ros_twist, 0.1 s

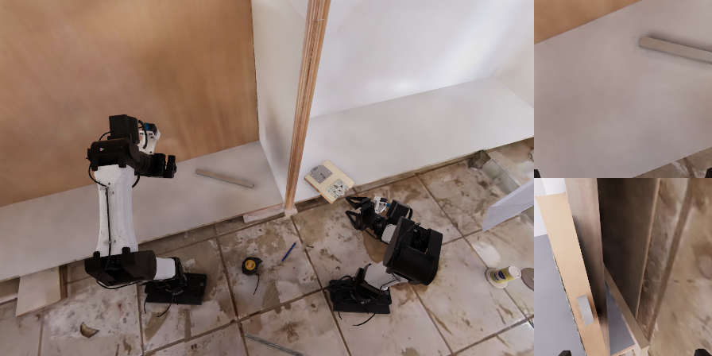R 299 -298 74, 70 58 -41, -38 -17 -91, 69. L 274 347 316, 46 -2 -89, -2 -100 1, 95. Camera -184 4 992, 54 1 -84, 4 -100 1

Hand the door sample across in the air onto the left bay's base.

right_twist: {linear: {x: -0.005, y: 0.001, z: 0.001}, angular: {x: 0.05, y: 0.04, z: -0.01}}
right_gripper: {position: 0.068}
left_twist: {linear: {x: 0.000, y: 0.000, z: 0.000}, angular: {x: 0.00, y: 0.00, z: 0.00}}
left_gripper: {position: 0.095}
